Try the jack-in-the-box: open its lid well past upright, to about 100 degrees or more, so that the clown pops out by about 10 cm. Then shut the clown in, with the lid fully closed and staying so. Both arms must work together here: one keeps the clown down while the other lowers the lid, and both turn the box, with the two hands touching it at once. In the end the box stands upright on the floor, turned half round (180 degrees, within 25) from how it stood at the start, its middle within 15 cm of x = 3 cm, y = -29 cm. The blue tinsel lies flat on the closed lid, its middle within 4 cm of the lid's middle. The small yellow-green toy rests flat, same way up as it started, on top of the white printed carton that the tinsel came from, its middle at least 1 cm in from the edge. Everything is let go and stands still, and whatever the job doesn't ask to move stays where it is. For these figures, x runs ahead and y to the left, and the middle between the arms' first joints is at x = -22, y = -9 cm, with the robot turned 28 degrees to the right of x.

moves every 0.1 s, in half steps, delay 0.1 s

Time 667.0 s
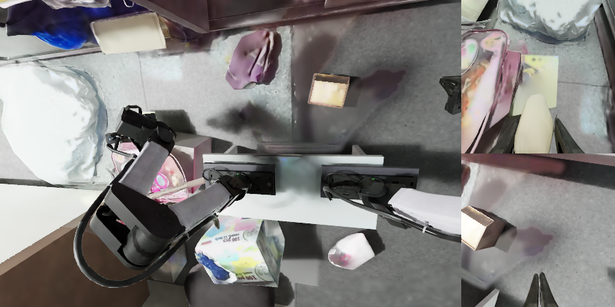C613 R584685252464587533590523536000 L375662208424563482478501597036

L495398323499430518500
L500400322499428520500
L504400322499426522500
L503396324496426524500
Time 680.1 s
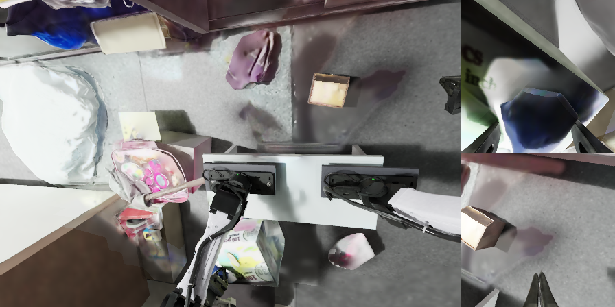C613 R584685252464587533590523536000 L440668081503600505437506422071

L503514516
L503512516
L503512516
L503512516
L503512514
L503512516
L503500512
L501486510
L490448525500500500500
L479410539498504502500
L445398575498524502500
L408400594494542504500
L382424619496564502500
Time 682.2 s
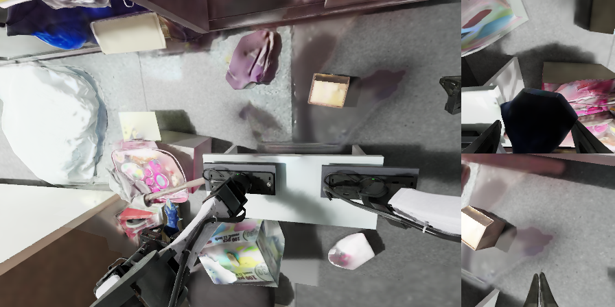C613 R584685252464587533590523536000 L406650136508600503401508513071

L468498654500608506500
L480502651500608506500
L488504650500608506500
L500506648502608506500
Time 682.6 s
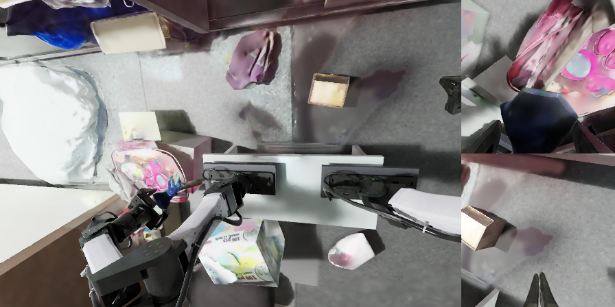C613 R584685252464587533590523536000 L400652163508600499425507566071

L508508647502608504500
L521512644502608504500
L529514640504608504500
L543518633504606502500
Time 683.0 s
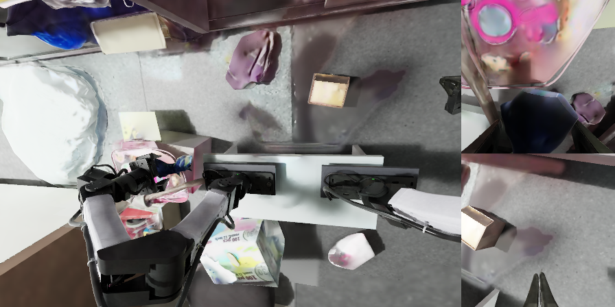C613 R584685252464587533590523536000 L402655188506600496475506597071

L552522628504606502500
L564528618504606500500
L575534609502608498500
L590542600500608496500
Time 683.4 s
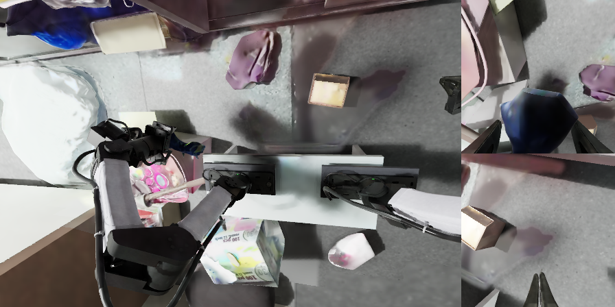C613 R584685252464587533590523536000 L409659210501600495531504595071

L600548593498610496500
L613550581498610496500
L619552574498608496500
L628554564498608496500
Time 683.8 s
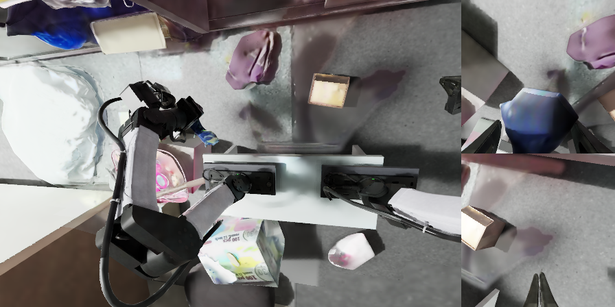C613 R584685252464587533590523536000 L428668229498600496583504555071

L632554559498608496500
L639554549498606496500
L641554543498606496500
L646554534496604496500
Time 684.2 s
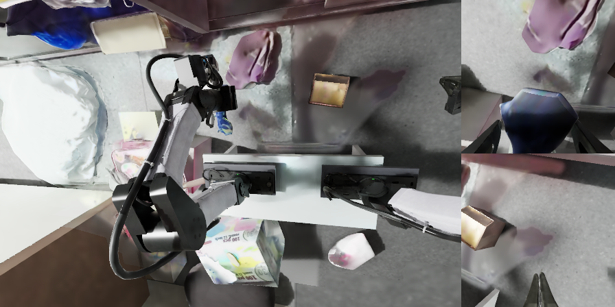C613 R584685252464587533590523536000 L447676239497600497600503507071

L649554528496604496500
L655550528498602494500
L658546538502600494500
L662542539507598492500
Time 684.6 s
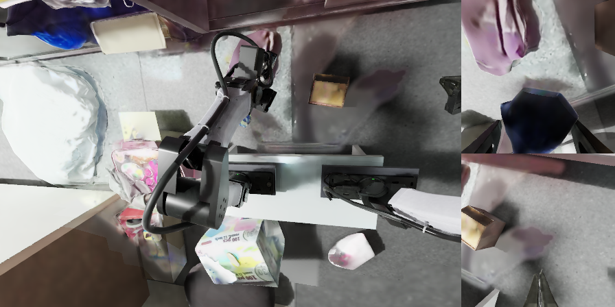C613 R584685252464587533590523536000 L474687243495600496585502447071

L664542533505596492500
L663542521503594492500
L665542515503594492500
L664540499503592492500
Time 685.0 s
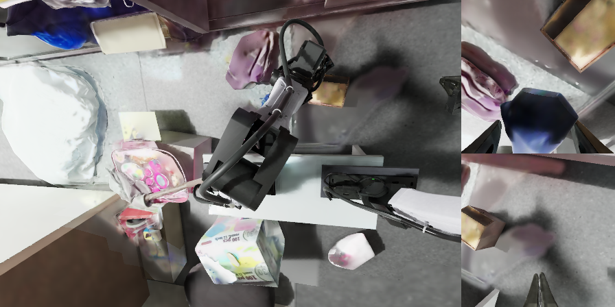C613 R584685252464587533590523536000 L499696247495600499549501413071

L663540485501590492500
L656538468499588492500
L649536456496588494500
L601520464496560494500
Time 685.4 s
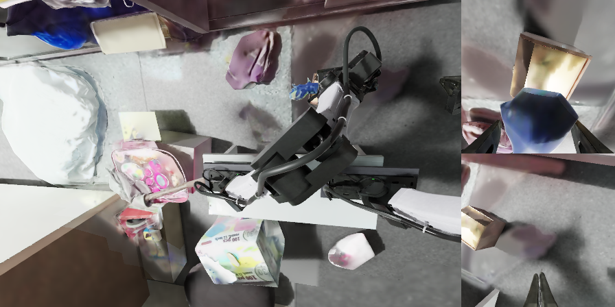C613 R584685252464587533590523536000 L524704244497600502504502400071

L554506477496536494500
L521496491496516496500
L512496499496508496500
L514496499496506496500
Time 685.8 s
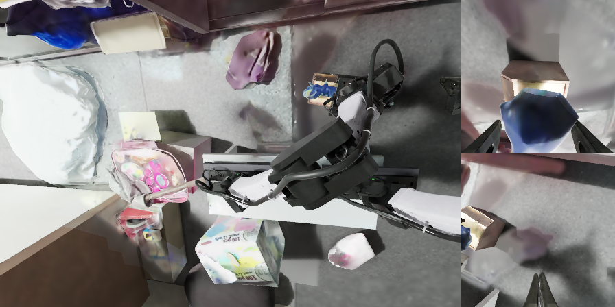C613 R584685252464587533590523536000 L530705241497600502491502400071

L512496499496504496500
L510496497496504496500
L506498494
L504498496
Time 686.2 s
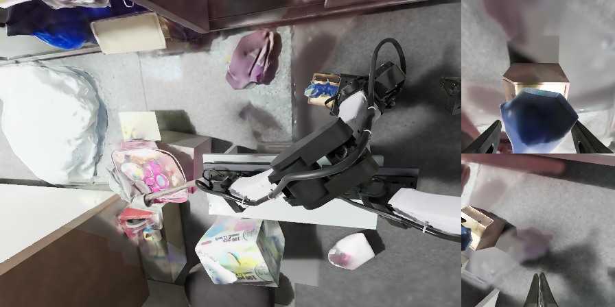C613 R584685252464587533590523536000 L531705241498600501488501401071

L504498498
hold
hold
hold
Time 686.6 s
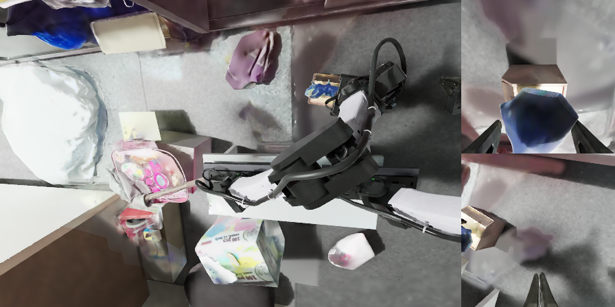C613 R584685252464587533590523536000 L531705241499600500488500401071

hold
L498514500
L494528498498498502500
L490542495
L492544497
L496538502
L500528504
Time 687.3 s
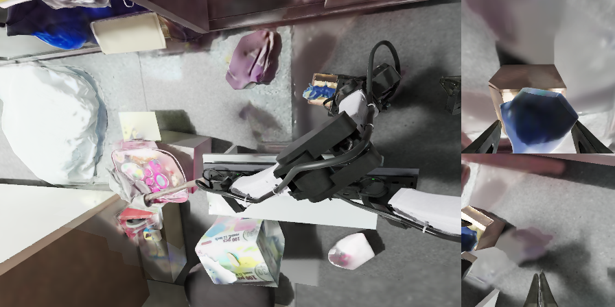C613 R584685252464587533590523536000 L530711239497600498488498401071

L502522506
L500518506
L501518508
L503518508
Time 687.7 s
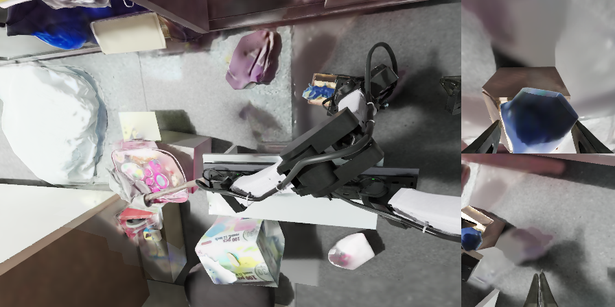C613 R584685252464587533590523536000 L530714239497600498488498401071

L505520510504498496500
L505516508504500496500
L502512506
L502508506
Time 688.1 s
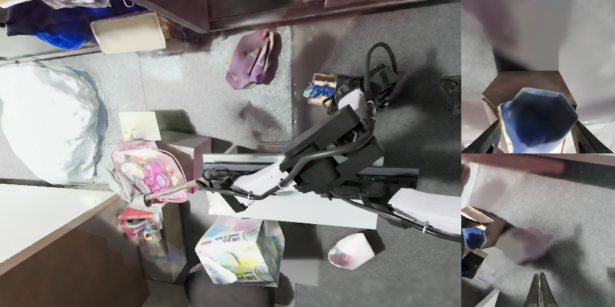C613 R584685252464587533590523536000 L530716240498600499488499401071

L502506506
L502506506
L502506506
L500506504
L500504504
L500504504
L500504504
L500504504
L500504504502498498490
L500504504
L498504504
L498504504
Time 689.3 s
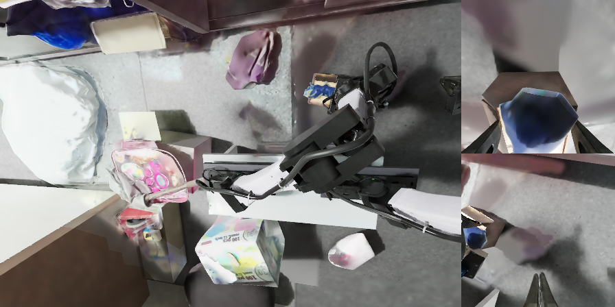C613 R584685252464587533590523536000 L531717240498600499488499401071

L498504504
L498504504502498500514
L498504504
L498504502502498500496
L496504494500500502487
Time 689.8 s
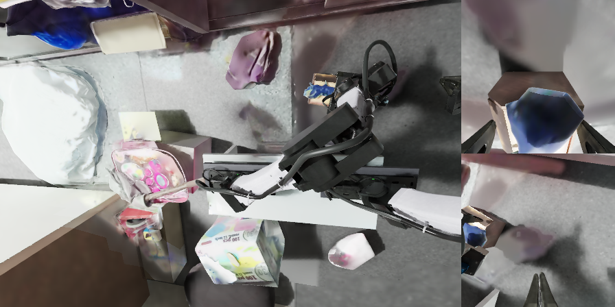C613 R584685252464587533590523536000 L531716241500600500489499401080

L496504494500500502493
L494502496
L494502496
L494502496
L496480500502500502520
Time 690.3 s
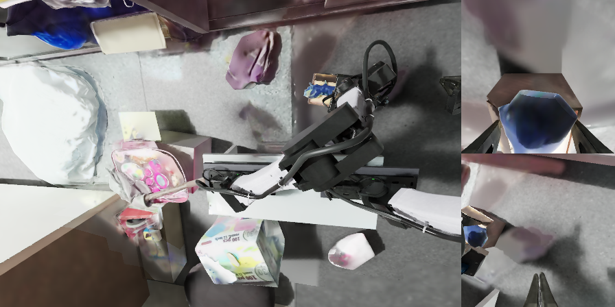C613 R584685252464587533590523536000 L531717241500600499489499401071

L498458502502500500520
L488422497502496498511
L482386497502492496500
L450362501507480486500
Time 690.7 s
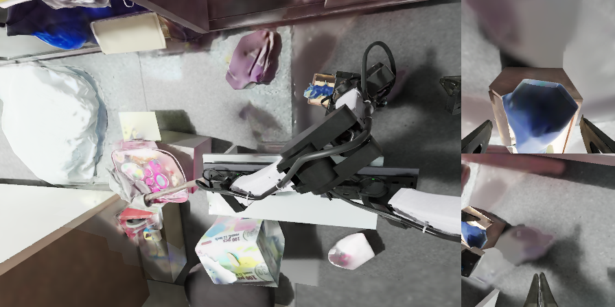C613 R584685252464587533590523536000 L528711239498600499489499401091

L419356507513468479500
L385364509516454473500
L379374510518448467500
L387376513521448459500
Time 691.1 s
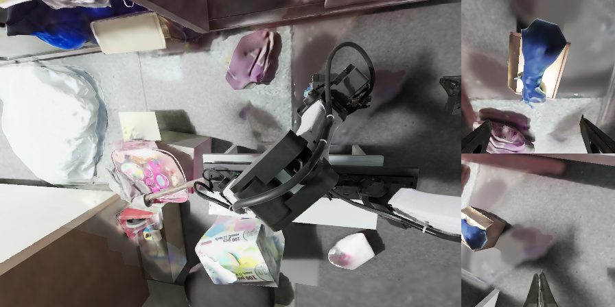C613 R584685252464587533590523536000 L513693240506599508506508400091

L395374513523448453500
L439412508514466465500
L482452499506486476500
L509484489499498488500
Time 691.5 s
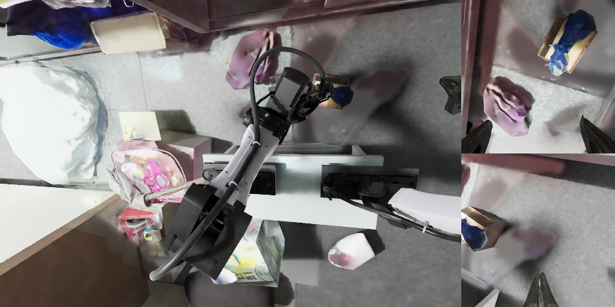C613 R584685252464587533590523536000 L496677244519595524534517408091

L509490485497502490500
L509488491499500492500
L509488493501500492500
L506488494500500494500
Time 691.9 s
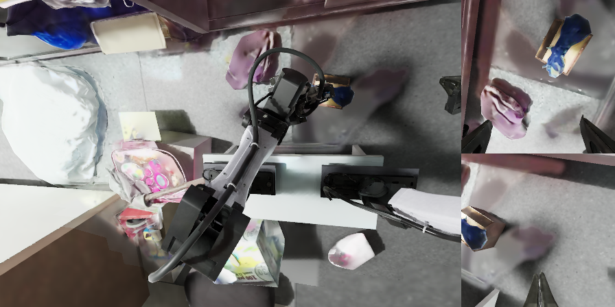C613 R584685252464587533590523536000 L496677243521595523535515407091

L504490496
L502494498
hold
L498502496
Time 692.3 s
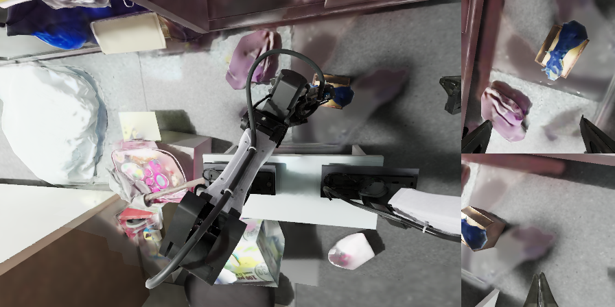C613 R584685252464587533590523536000 L497675243524594524535515407091

L498502498
hold
hold
hold
hold
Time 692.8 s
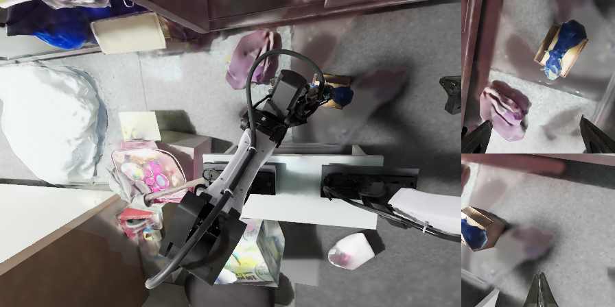C613 R584685252464587533590523536000 L497675242524594523535514407091

R500500500500500500540
R500500500500500500540
R500500500500500500540
R502500500500500500540
R500500500500500500540
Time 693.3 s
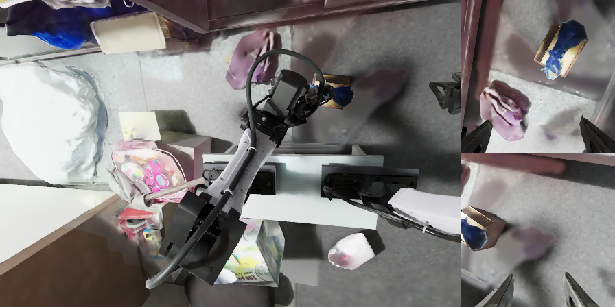C613 R584685252464587533590523536060 L497675242524594523535514407091

R500500500500500500522
R500500500500500500508
hold
hold
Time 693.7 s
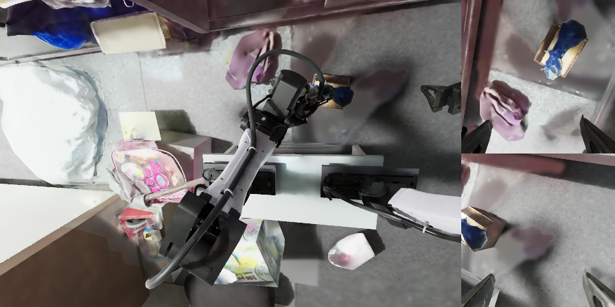C613 R584685252464587533590523536091 L497675242524594523535514407091

hold
hold
hold
hold
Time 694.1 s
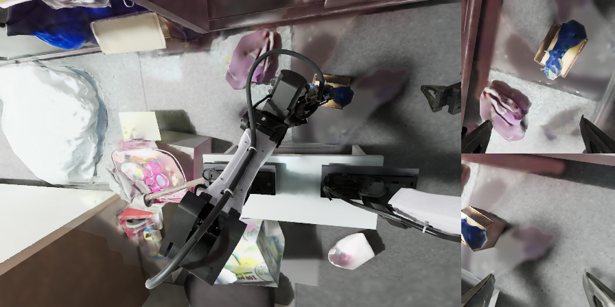C613 R584685252464587533590523536091 L497675242524594523535514407091

hold
hold
hold
hold
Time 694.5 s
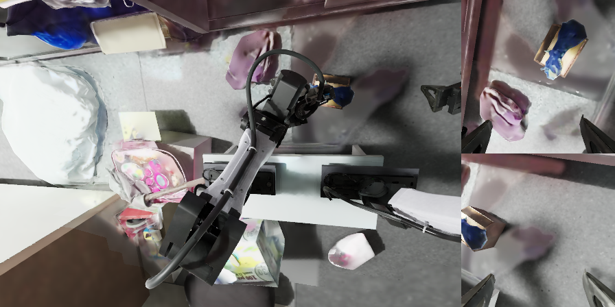C613 R584685252464587533590523536091 L497675242524594523535514407091

hold
hold
hold
hold
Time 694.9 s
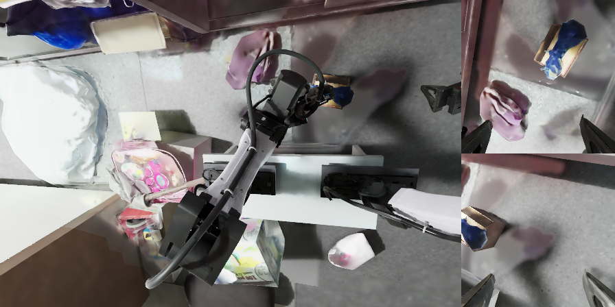C613 R584685252464587533590523536091 L497675242524594523535514407091

done
